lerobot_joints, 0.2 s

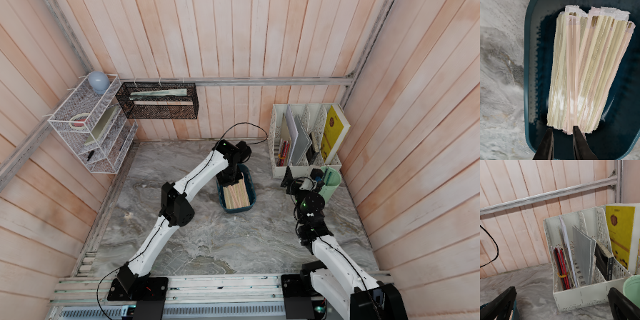R joints 11 52 17 38 16 12, 333 -286 259, 100 -8 4, -7 -97 -21, 91. L joints -42 148 154 -93 -6 -61, 375 -13 109, 10 5 -99, 32 -95 -2, 20. Camera -122 -53 885, 63 -1 -77, -2 -100 0
{"right_j1.pos": 10.9, "right_j2.pos": 52.1, "right_j3.pos": 17.2, "right_j4.pos": 38.0, "right_j5.pos": 15.8, "right_j6.pos": 11.6, "right_grip.pos": 100, "left_j1.pos": -42.4, "left_j2.pos": 147.9, "left_j3.pos": 153.8, "left_j4.pos": -93.4, "left_j5.pos": -6.4, "left_j6.pos": -61.0, "left_grip.pos": 22}

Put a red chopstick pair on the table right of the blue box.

{"right_j1.pos": 10.9, "right_j2.pos": 52.1, "right_j3.pos": 17.2, "right_j4.pos": 38.0, "right_j5.pos": 15.8, "right_j6.pos": 11.6, "right_grip.pos": 100, "left_j1.pos": -42.0, "left_j2.pos": 151.8, "left_j3.pos": 156.1, "left_j4.pos": -91.6, "left_j5.pos": -6.5, "left_j6.pos": -60.7, "left_grip.pos": 21}
